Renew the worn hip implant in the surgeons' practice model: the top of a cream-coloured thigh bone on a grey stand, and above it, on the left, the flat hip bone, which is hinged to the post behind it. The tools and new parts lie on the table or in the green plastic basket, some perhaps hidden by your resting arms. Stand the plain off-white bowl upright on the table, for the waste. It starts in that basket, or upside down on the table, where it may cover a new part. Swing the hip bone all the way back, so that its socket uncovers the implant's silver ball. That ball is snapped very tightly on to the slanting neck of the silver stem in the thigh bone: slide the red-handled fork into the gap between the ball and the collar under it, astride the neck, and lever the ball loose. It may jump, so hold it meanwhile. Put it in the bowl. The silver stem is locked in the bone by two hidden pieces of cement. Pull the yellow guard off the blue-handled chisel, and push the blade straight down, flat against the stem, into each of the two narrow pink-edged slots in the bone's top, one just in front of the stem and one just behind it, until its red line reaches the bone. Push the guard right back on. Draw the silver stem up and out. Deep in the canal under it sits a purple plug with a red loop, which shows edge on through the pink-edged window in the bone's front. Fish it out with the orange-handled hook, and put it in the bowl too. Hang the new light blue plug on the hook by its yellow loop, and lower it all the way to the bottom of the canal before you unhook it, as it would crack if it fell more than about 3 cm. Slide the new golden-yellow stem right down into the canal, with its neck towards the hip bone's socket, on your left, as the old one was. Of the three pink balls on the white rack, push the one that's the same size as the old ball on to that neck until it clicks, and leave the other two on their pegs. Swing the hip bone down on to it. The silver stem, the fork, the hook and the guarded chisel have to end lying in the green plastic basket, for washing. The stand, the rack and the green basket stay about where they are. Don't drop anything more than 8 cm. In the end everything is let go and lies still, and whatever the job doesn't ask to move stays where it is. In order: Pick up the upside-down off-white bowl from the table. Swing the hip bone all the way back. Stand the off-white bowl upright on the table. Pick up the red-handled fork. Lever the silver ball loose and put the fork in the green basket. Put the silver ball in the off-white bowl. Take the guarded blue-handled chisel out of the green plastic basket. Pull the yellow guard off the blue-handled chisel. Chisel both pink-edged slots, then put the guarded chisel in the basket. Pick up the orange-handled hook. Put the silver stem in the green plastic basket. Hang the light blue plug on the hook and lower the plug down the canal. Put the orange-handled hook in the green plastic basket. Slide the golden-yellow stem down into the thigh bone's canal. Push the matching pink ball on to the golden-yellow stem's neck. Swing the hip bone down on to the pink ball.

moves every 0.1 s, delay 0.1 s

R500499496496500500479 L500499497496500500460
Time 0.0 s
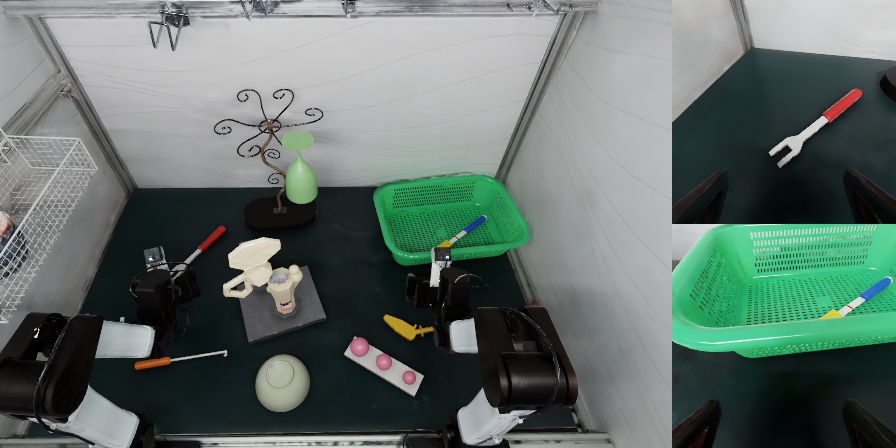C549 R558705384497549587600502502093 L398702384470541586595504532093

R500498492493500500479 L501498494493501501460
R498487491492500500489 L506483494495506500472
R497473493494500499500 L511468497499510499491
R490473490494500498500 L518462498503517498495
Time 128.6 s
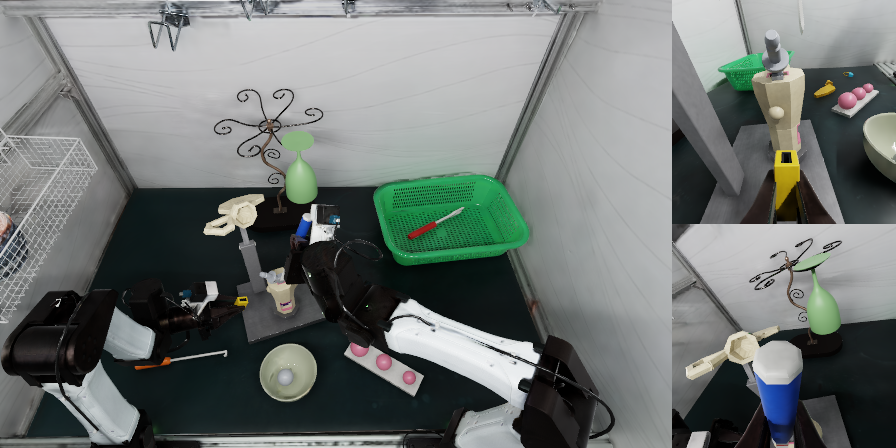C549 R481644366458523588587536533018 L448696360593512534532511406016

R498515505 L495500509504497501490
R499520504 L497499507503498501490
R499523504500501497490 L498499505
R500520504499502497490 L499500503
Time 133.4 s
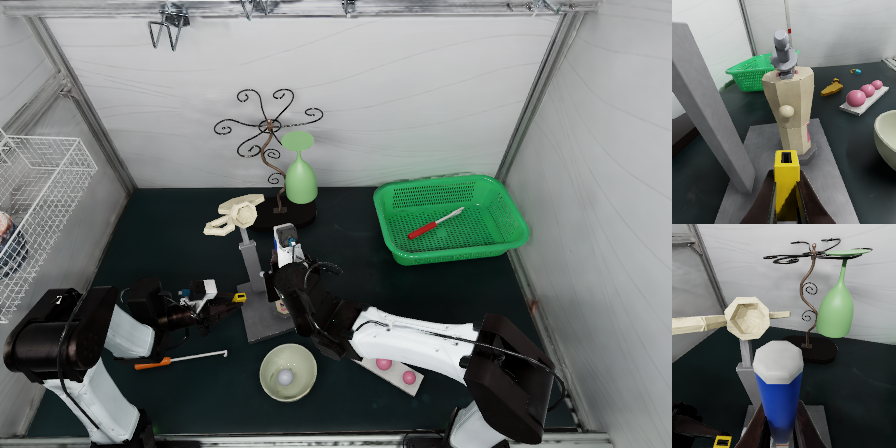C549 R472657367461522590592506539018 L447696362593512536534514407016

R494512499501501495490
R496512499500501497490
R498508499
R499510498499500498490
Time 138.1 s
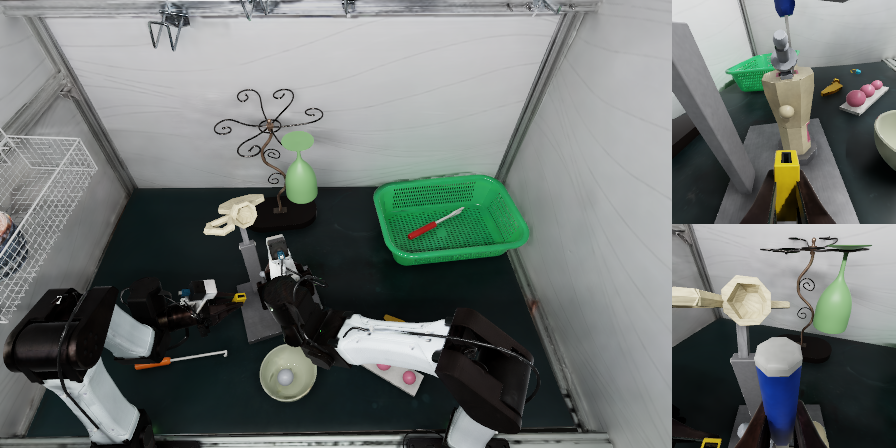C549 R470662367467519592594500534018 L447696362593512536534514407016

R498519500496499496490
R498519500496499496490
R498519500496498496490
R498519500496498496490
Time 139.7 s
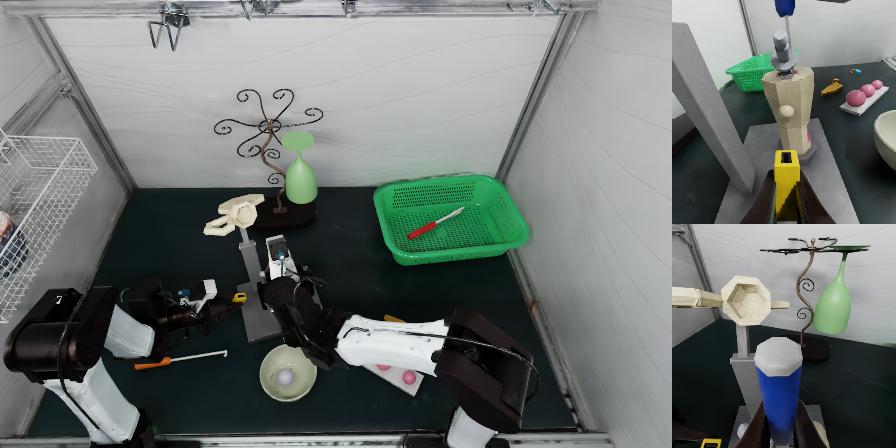C549 R470662367467519592594501534018 L447696362593512536534514407016

R502522499496499493490
R502524499495499493490
R501522499496499493490
R501521499496500494490
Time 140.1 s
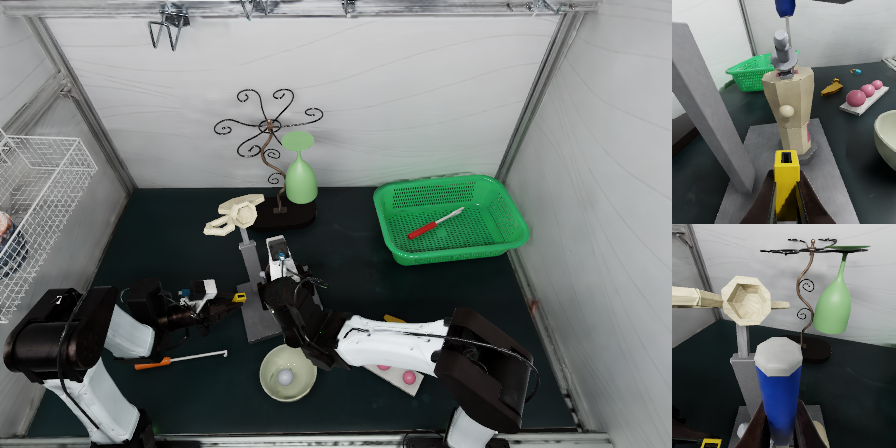C549 R470662367467518592594501534018 L447696362593512536534514407016

R501520499496500494490
R501519500496500494490
R501519500496499494490
R501519500496499494490
R501520500496499494490
R501519500496499494490
R501519500496499494490
R501519500496499494490
R501520500496499494490
R501519500496499494490
R501519500496499494490
R501519499496499494490
R501519500496499494490
R501519500496499494490
R501519500496499494490
R501522499496499493490
R501524499495499492490
R502528498494499491490
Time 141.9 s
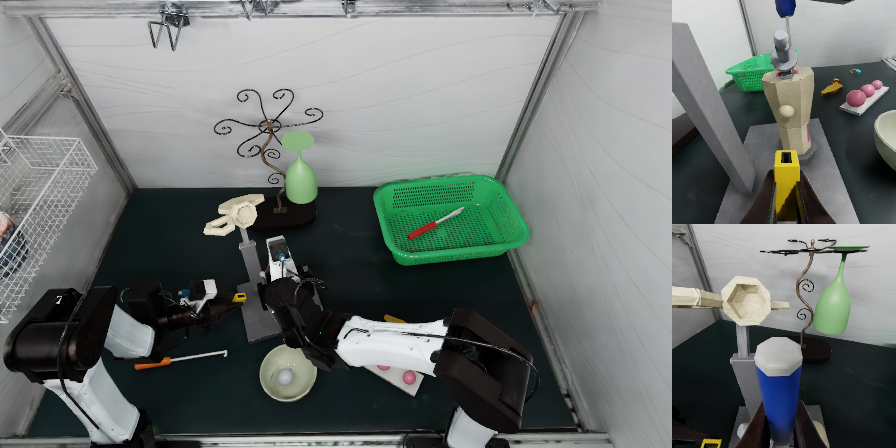C549 R470662366467518593594501534018 L447696362593512536534514407016

R502533497494499489490
R503535497493499488490
R503537497493499488490
R503535497493499489490
R502533498494499490490
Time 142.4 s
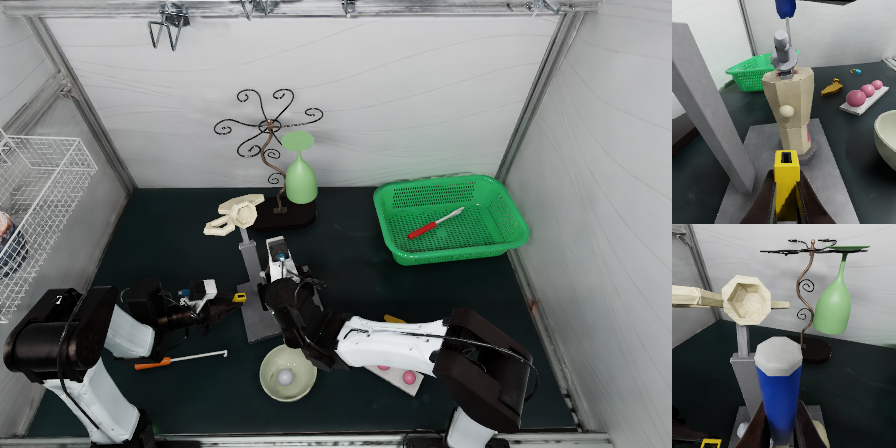C549 R470663366467518593594500534018 L447696362593512536534514407016

R502525498495499492490
R502515498497500496490
R503498499500500500490
R502493499502501502490
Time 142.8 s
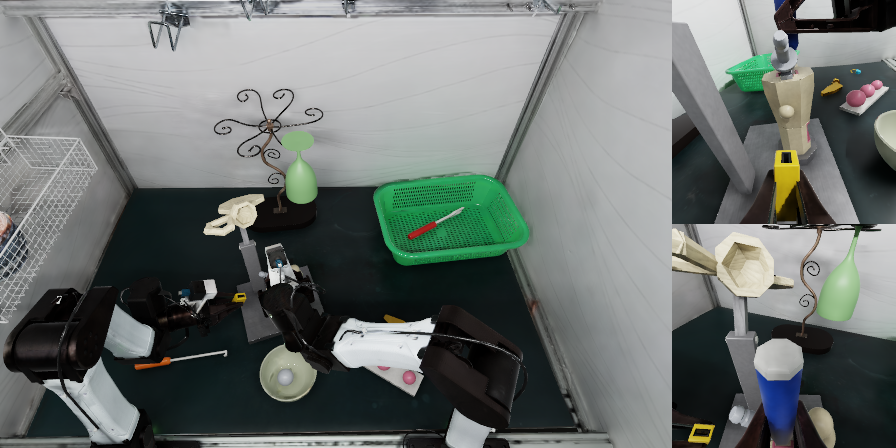C549 R469670366466523591594497535018 L447696362593512536534514407016

R502490500503501504490
R501488500503501504490
R501488500503501504490
R501487500503501504490
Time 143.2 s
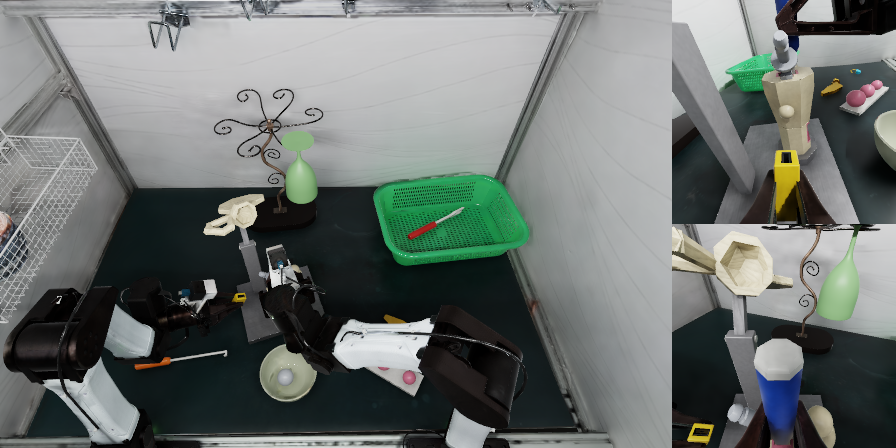C549 R470670366466522592594498535018 L447696362593512536534514407016

R501487500503501504490
R500487500503501504490
R500486501502501503490
R500486501502501503490
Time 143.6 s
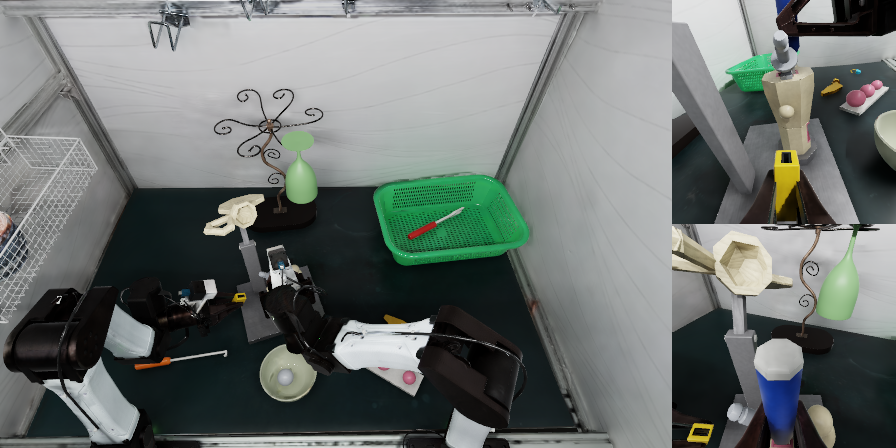C549 R470670366466521592594498535018 L447696362593512536534514407016

R500487501502501503490
R500487501502501503490
R500487501502501503490
R500487501502501503490
R500487501502501503490
R501489501502501503490
R500489500502500503490
R500490500502500503490
R500490500502500503490
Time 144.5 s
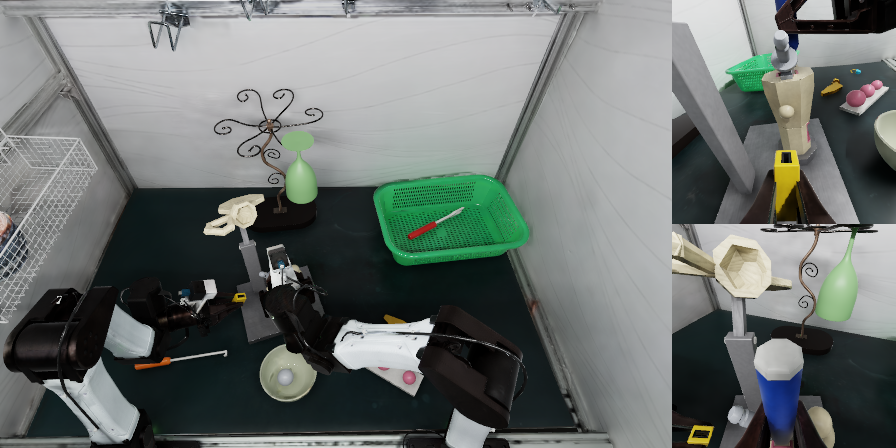C549 R470670366466521592594499535018 L447696362593512536534514407016

R500492501
R500493500
R499494500
R499495500
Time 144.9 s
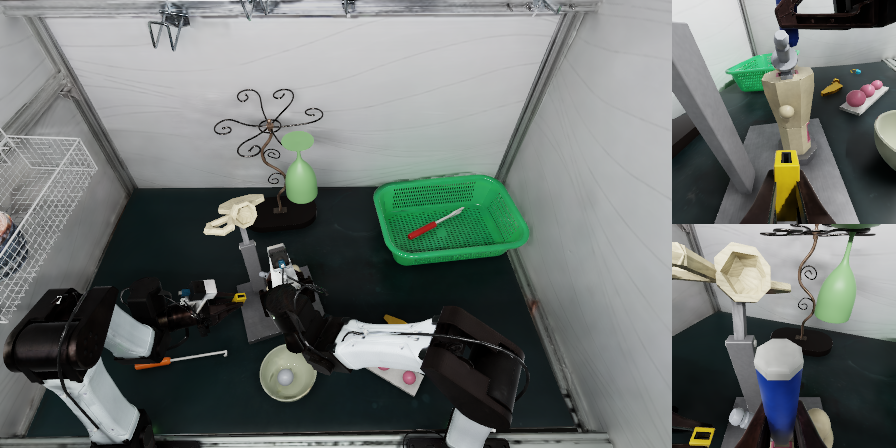C549 R470669366466520592594499534018 L447696362593512536534514407016

R499496501
R499497501
R499497501
R499497501
R499497501
R499497501
R499497501
R499497501
R499498501
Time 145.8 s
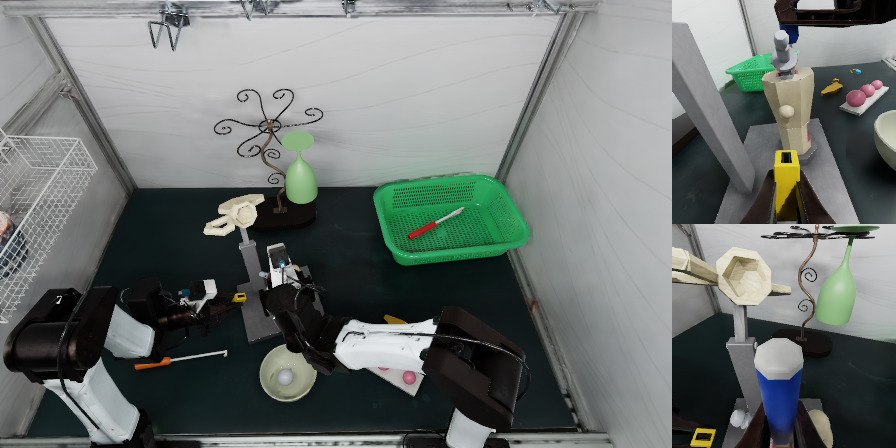C549 R470668366466519592594499535018 L447696362593512536534514407016

hold
hold
hold
hold
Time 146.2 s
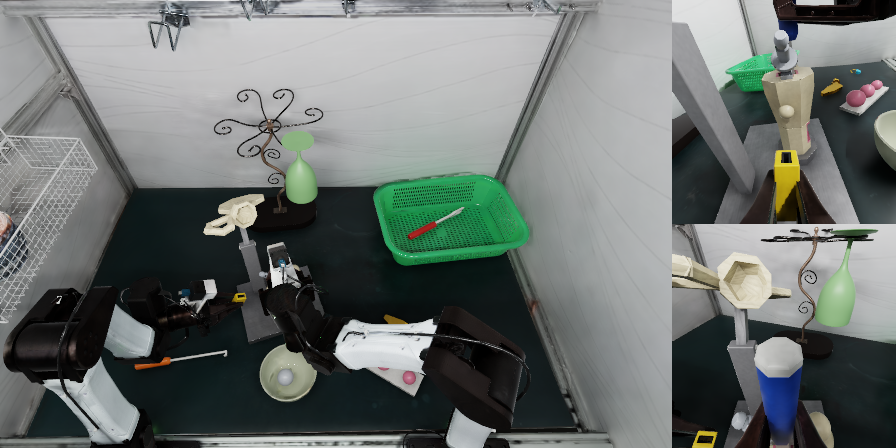C549 R470667366466518592594500535018 L447696362593512536534514407016

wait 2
R500499500
R499497500500500501490
R499495500501500502490
R499492500
R499491500501500503490
R499490500502500503490
R499491499501500503490
R499491499
R499490499
R499489499
R499487499
R499486499501500503490
R499487499501500503490
R499487499
R499489499
R499490499
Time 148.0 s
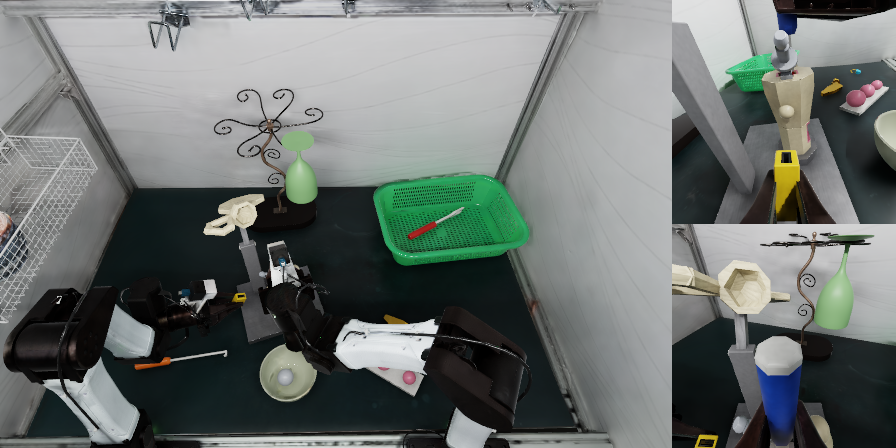C549 R470666366466518593594501534018 L447696362593512536534514407016

R499491499
R499492499
R498495499
R498500499
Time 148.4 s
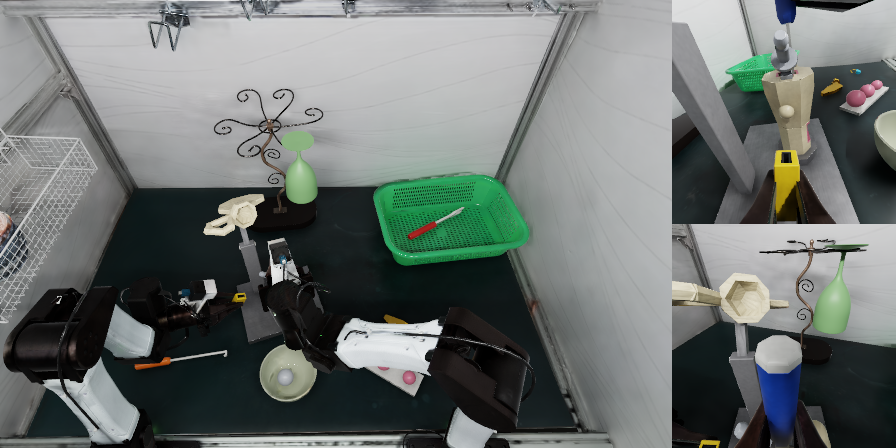C549 R470663367467516593594502533018 L447696362593512536534514407016

R498502499
R498503499
R498503499
R498503499
R498503499
R498502499
R499503499
R499502499
R499502499
R499502499499499499490
R500501499
R500497499499500498490
R500493499
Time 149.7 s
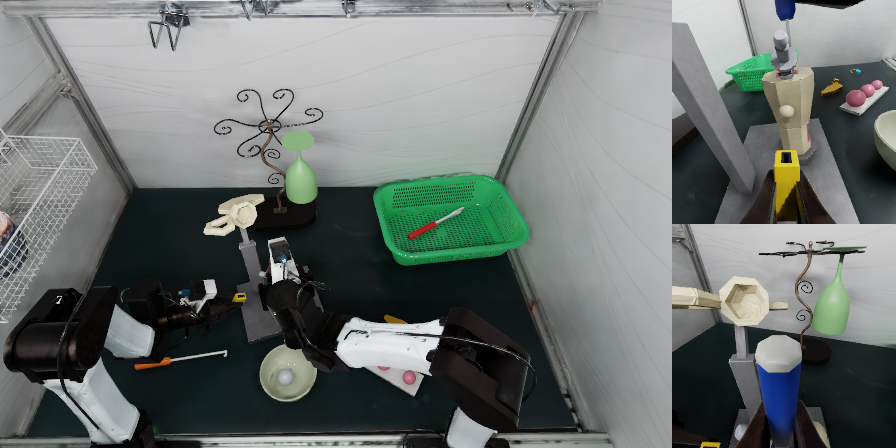C549 R470663367467516593594502533018 L447696362593512536534514407016

R501489499
R502487499
R502486499499499497490
R501488498499499496490
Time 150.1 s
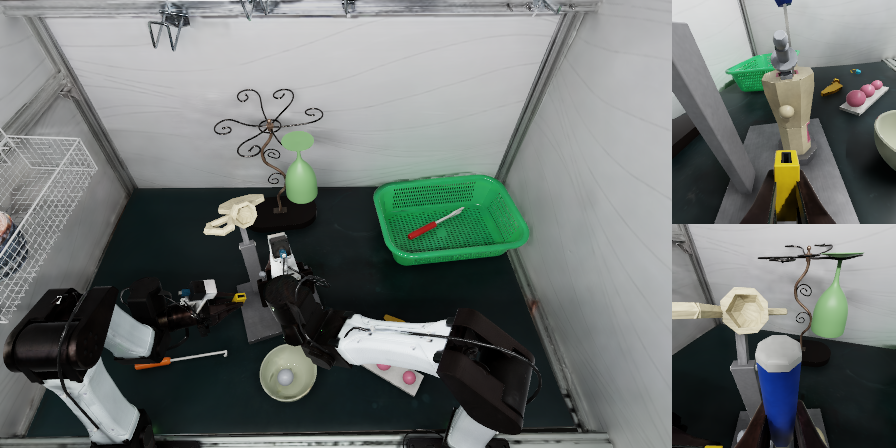C549 R470659367467516593595503533018 L447696362593512536534514407016

R501488498498499494490
R501489497497499492490
R501486496497498491490
R502484495496498490490
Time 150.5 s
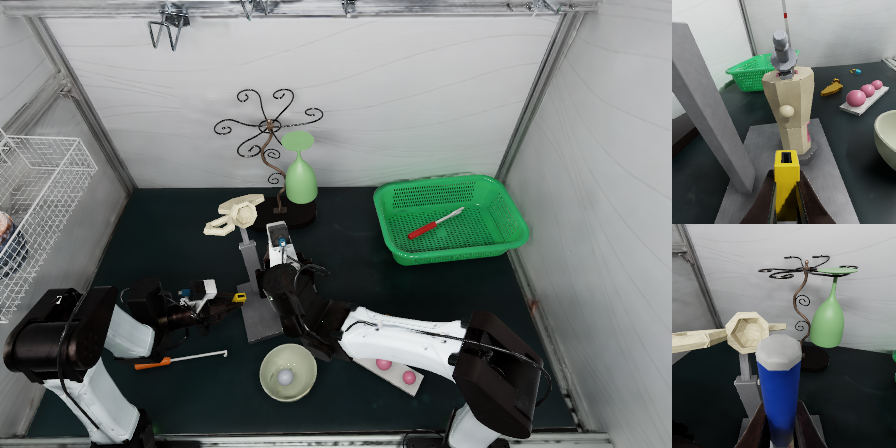C549 R470651367467516593594504533018 L447696362593512536534514407016

R503484495497499489490
R502485496497499490490
R503499499496500490490
R504516501494500490490
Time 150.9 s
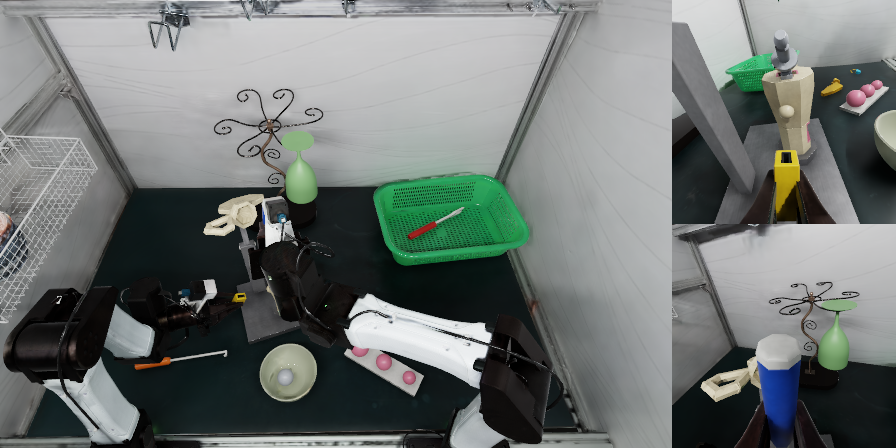C549 R469632367463509592592513536018 L447696362593512536534514407016

R508531508491499494490
R511537514489498498490
R519538521488499502490
R522541524488500504490
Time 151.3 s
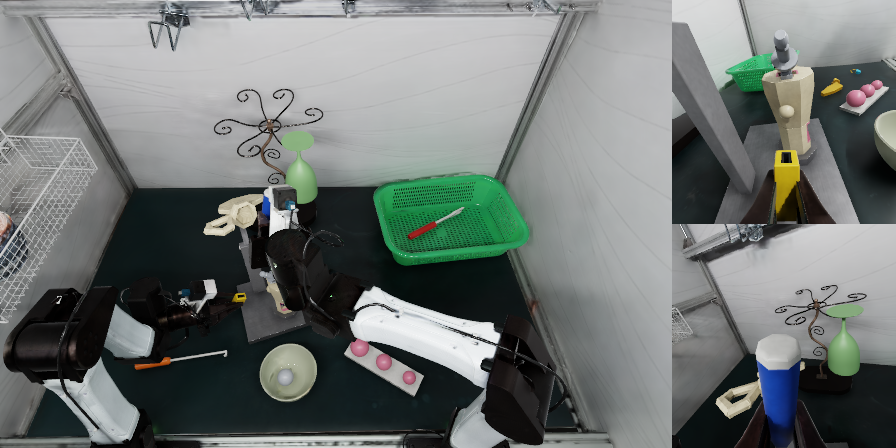C549 R470630370459509591589524538018 L447696362593512536534514407016

R521544522488500502490
R518545520488501500490
R513544512491501496490
R510543507493502492490
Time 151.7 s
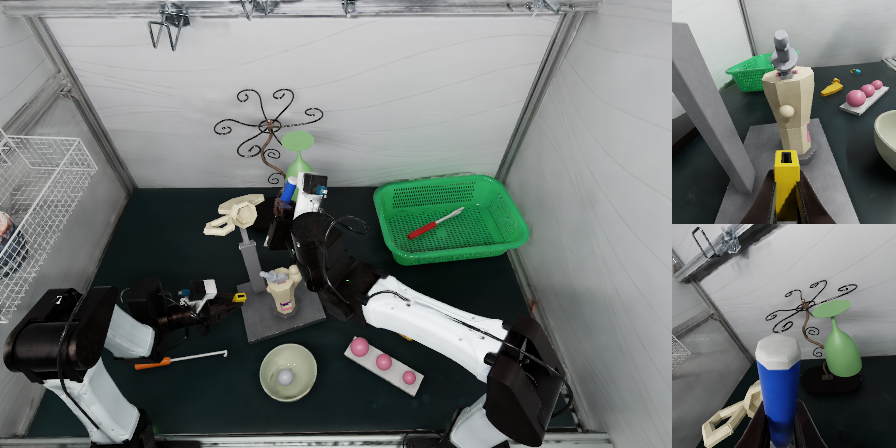C549 R476631377458508591584540535018 L447696362593512536534514407016

R505552501494501488490
R503555499494501486490
R503554498494502486490
R503553499494502485490
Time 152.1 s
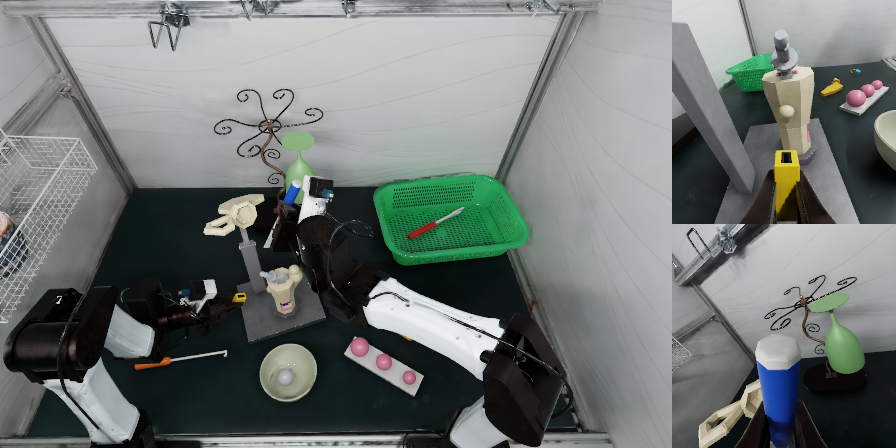C549 R476635378457507590582544536018 L447696362593512536534514407016

R504551500494503485490
R504553500494503485490
R504553500494503484490
R504553497493503484490
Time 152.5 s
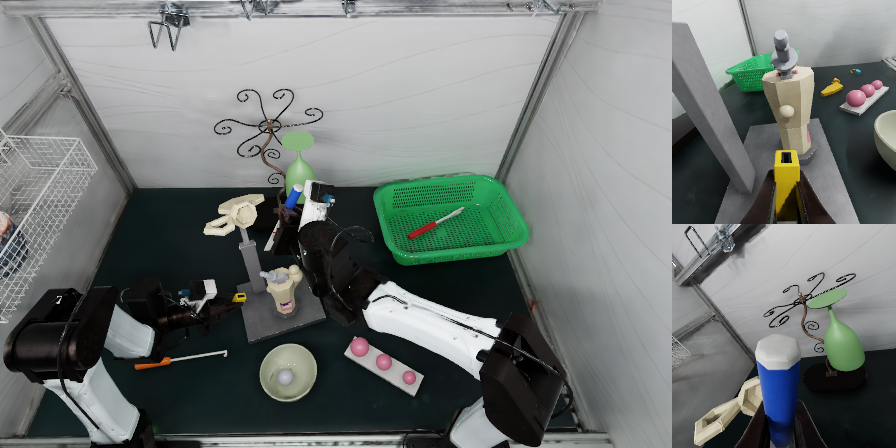C549 R477637378457506590582545536018 L447696362593512536534514407016

R504553495493503483490
R504552495493503483490
R505550494493503483490
R506547494494503484490
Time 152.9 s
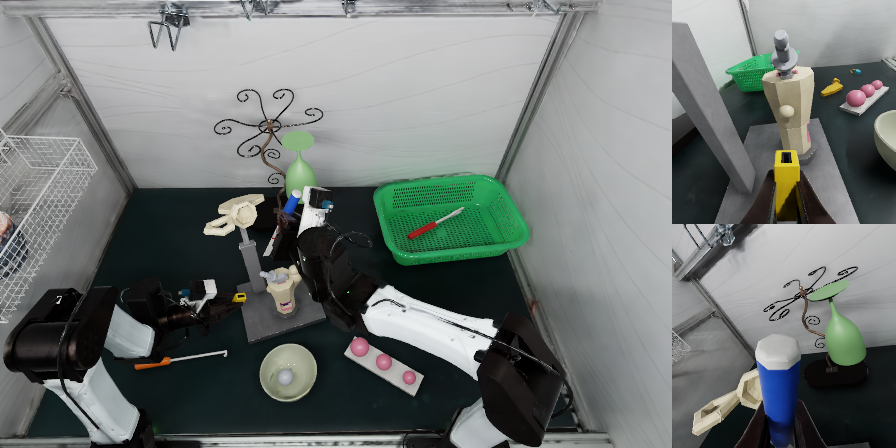C549 R476640376456508589582544537018 L447696362593512536534514407016

R507544495494503484490
R508542496494504484490
R509540498495504484490
R509539498495504484490
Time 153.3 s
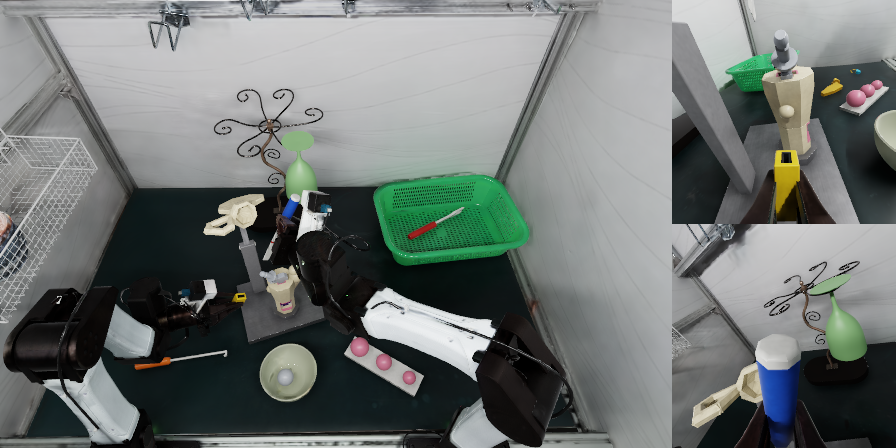C549 R475641376455508589582544537018 L447696362593512536534514407016

R509540498495504484490
R509540498494504484490
R508536499495503485490
R506526499496502488490
R503517500498501492490
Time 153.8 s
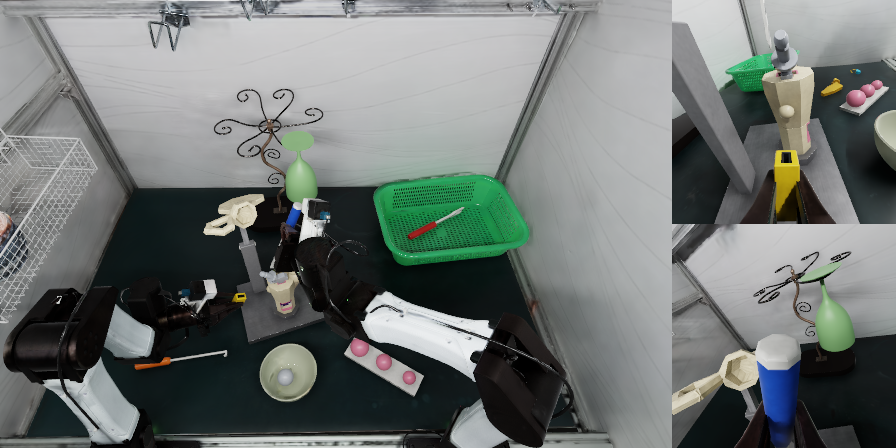C549 R477647375459514590586539534018 L447696362593512536534514407016

R501510500498501495490
R499506500
R499503500
hold
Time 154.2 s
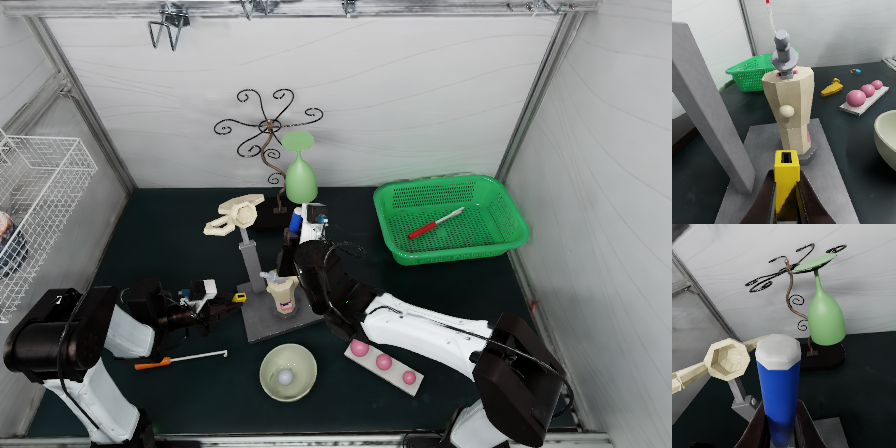C549 R478650375461518590588534532018 L447696362593512536534514407016

R498501501
hold
hold
hold
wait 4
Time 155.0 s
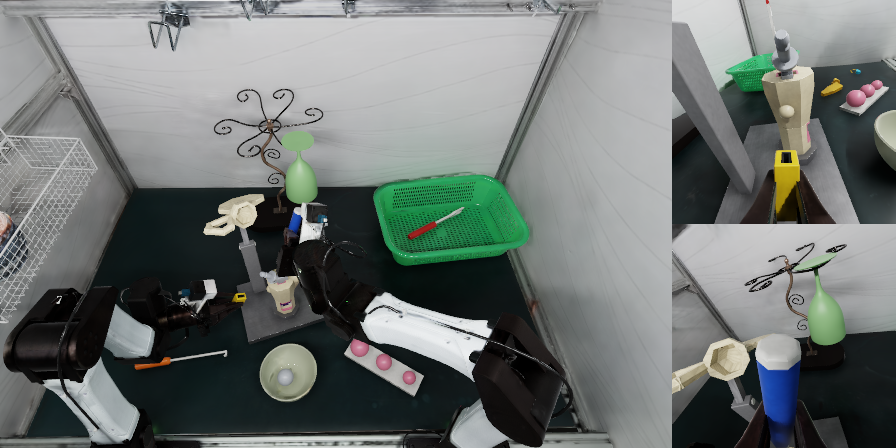C549 R478651375461518590589534532018 L447696362593512536534514407016

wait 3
R500497500502500502490
R501495499503501503490
R501495498505501503490
R502495496506502504490
R504499496506502504490
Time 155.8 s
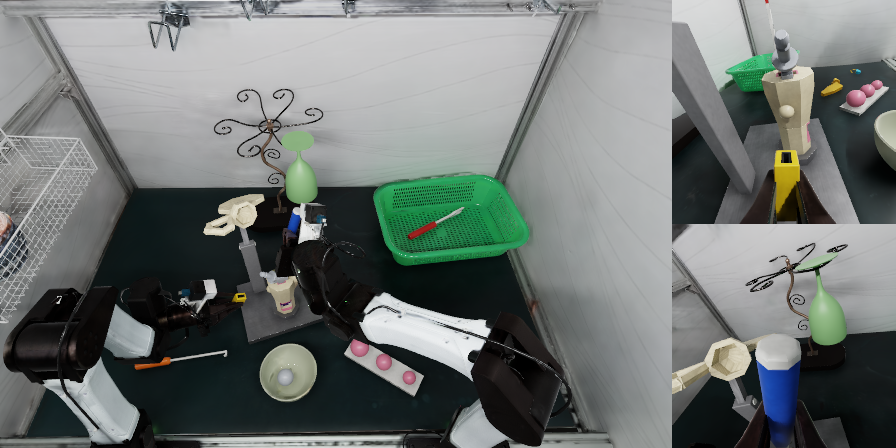C549 R477650375461517590588534532018 L447696362593512536534514407016

R505501496505502503490
R505500497504502502490
R504500497503501501490
R503501498503501501490
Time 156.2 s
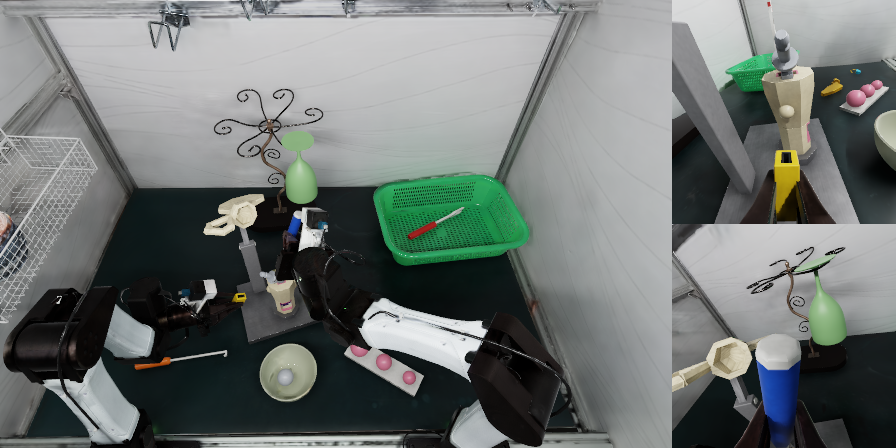C549 R477651374461514591588535532018 L447696362593512536534514407016

R503503499503501501490
R504505499
R504506500
R504507501
